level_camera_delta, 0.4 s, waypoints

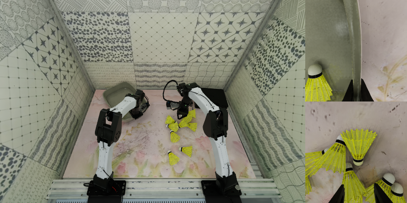R 186 787 519, -18 97 -14, 20 18 96, 45. L -127 831 546, -13 97 19, 59 23 -78, 9. Camera 878, 0 77 63, 100 0 0

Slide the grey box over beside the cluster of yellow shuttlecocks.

R500500500500500500499 L561498329497499500495
